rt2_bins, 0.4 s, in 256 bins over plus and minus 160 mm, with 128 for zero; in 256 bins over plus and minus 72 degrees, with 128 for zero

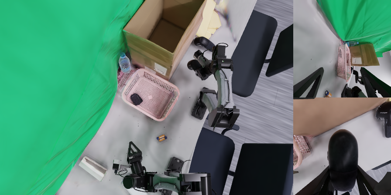R 95 -359 133, 31 -16 -94, -47 -88 -1, 56. L 265 191 117, 69 -69 -21, -1 -31 95, 91. Camera 171 189 1200, 12 -25 -96, -90 -44 0

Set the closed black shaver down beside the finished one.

0 127 92 116 126 118 145 115 128 128 128 128 128 128 1
